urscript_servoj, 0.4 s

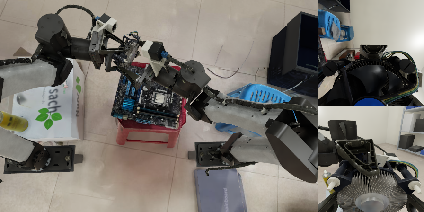R joints 45 84 28 55 -13 0, 267 13 674, 52 85 -3, 85 -52 -1, 92. L joints -22 99 41 56 76 -90, 271 27 670, -13 -99 -1, 2 -1 100, 88. Camera -6 -1 1219, 23 -10 -97, -3 -99 10
servoj([0.7901, 1.4713, 0.4882, 0.9578, -0.2343, 0.0018]) # right
rq_move(2) # right
servoj([-0.3759, 1.7195, 0.7119, 0.9784, 1.3210, -1.5637]) # left
rq_move(15) # left

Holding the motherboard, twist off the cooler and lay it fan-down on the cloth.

servoj([0.8107, 1.5356, 0.5217, 0.9933, -0.1974, 0.0037]) # right
rq_move(0) # right
rq_move(58) # left
